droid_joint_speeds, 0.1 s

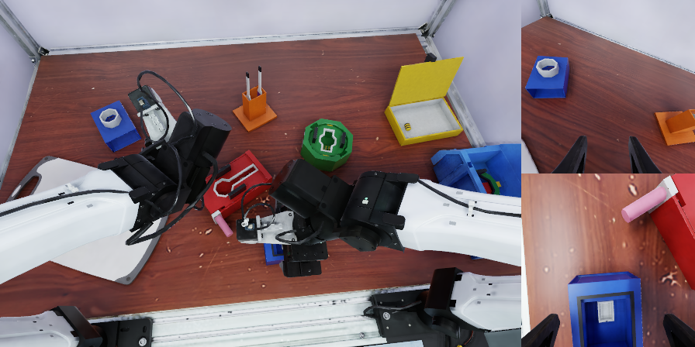R joints 56 78 45 -35 -6 -33, 147 -46 66, 10 37 -92, 99 -1 11, 93. L joints -45 86 50 -10 -49 -52, 349 140 145, 85 22 -48, 35 -92 19, 40. Camera 10 11 617, 44 -5 -90, -9 -100 0

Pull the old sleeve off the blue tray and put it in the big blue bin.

[-0.01, 0.00, 0.01, -0.02, -0.01, -0.01, 0.02, 0.00, 0.00, 0.00, 0.00, 0.00, 0.00, 0.58]
